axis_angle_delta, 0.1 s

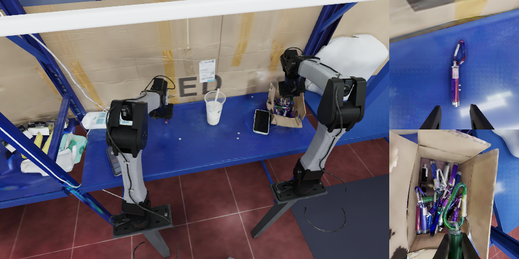R 376 -416 142, 22 -41 -89, -33 -88 33, 14. L 449 172 60, 44 -12 -89, -25 -97 0, 35. Camera -248 159 815, 61 -12 -79, -19 -98 -1

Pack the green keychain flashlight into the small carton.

right position: -0.7 -0.7 -0.2; rotation: -0.29 0.82 -0.50 2.1; gripper: 0.0
left position: 0.0 0.0 0.0; gripper: 3.6
